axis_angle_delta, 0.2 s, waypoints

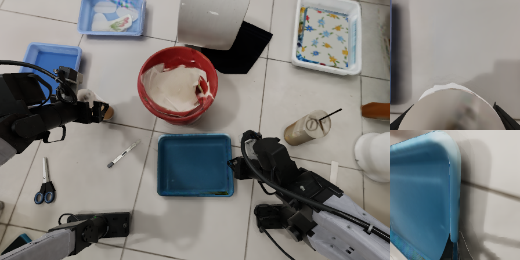R 181 -138 22, 17 48 -86, -2 -87 -49, 3. L 393 327 80, 54 -11 -84, -20 -98 0, 92. Camera 203 -1 557, 19 -3 -98, -4 -100 2

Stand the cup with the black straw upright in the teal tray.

right position: -0.6 0.2 -0.6; rotation: 0.31 0.69 0.65 2.1; gripper: 0.0
left position: 0.1 0.0 0.0; gripper: 7.8
